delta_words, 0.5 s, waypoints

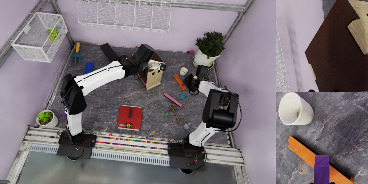R 343 821 553, -7 80 60, 68 48 -56, 13. L 67 627 571, 32 57 76, -15 82 -55, 16. Camera 888, 2 87 50, 100 -2 0

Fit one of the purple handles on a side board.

R left 56 up 52 near 2 tipaway 20 cw 8 tipleft 13 close 13 L right 20 down 32 near 14 tipnear 2 cw 2 tipleft 5 close 15
